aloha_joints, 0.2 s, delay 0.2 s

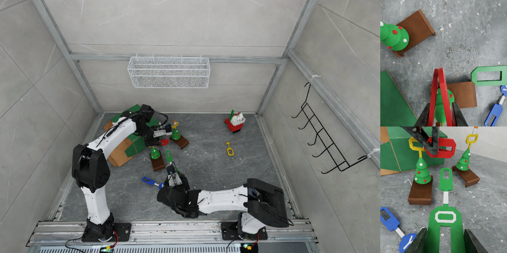R joints 77 89 45 0 54 31, 210 14 129, 88 23 -41, 30 -95 11, 43. L joints -21 112 101 -65 19 53, 380 100 144, 9 -40 -91, -97 -23 0, 25. Camera -124 -42 876, 65 -2 -76, -1 -100 2
[-0.364, 1.952, 1.757, -1.127, 0.339, 0.932, 0.27, 1.351, 1.550, 0.784, -0.006, 0.947, 0.550, 0.45]

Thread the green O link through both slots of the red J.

[-0.364, 1.952, 1.757, -1.127, 0.339, 0.932, 0.14, 1.336, 1.534, 0.816, 0.058, 0.941, 0.547, 0.00]
